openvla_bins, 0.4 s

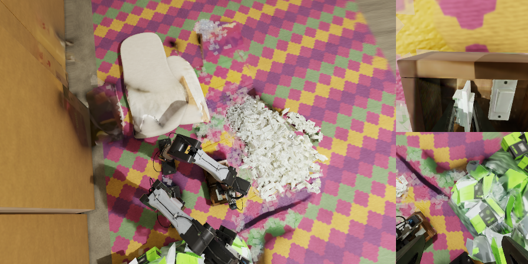R 105 437 885, 43 48 76, -46 85 -28, 92. L 147 300 1230, 6 47 88, -97 25 -7, 22. Camera 1292, 0 -32 -95

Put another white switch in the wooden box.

128 128 128 128 128 128 255 128 128 128 127 128 127 0
